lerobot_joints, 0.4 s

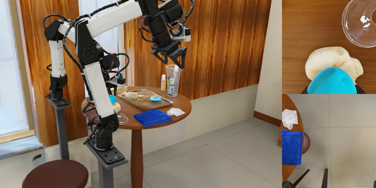R joints -13 76 98 -83 -6 -11, 275 -357 314, 49 -1 -87, -1 -100 1, 94. L joints -56 92 59 -38 1 5, 190 21 75, 17 -29 -94, -88 -48 -1, 48. Camera -335 -1098 518, 50 80 -32, 85 -53 0
{"right_j1.pos": -13.0, "right_j2.pos": 76.4, "right_j3.pos": 98.2, "right_j4.pos": -83.2, "right_j5.pos": -5.8, "right_j6.pos": -11.2, "right_grip.pos": 100, "left_j1.pos": -56.3, "left_j2.pos": 92.0, "left_j3.pos": 58.9, "left_j4.pos": -37.7, "left_j5.pos": 1.3, "left_j6.pos": 4.9, "left_grip.pos": 51}

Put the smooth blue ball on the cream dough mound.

{"right_j1.pos": -8.3, "right_j2.pos": 76.4, "right_j3.pos": 94.2, "right_j4.pos": -79.1, "right_j5.pos": -5.9, "right_j6.pos": -11.2, "right_grip.pos": 100, "left_j1.pos": -56.3, "left_j2.pos": 92.0, "left_j3.pos": 58.9, "left_j4.pos": -37.6, "left_j5.pos": 1.3, "left_j6.pos": 4.9, "left_grip.pos": 73}
